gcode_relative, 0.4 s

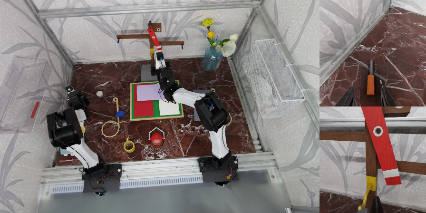R 533 -15 262, 98 20 8, 20 -98 1, 0. L 426 473 57, 71 44 -54, 52 -85 0, 37. Camera -135 4 987, 45 -2 -89, -7 -100 -1

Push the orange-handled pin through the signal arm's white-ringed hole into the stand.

T2 G91 G1 X10.5 Y4.8 Z-22.2 A-0.1 B0.3 C-0.4 S35.8
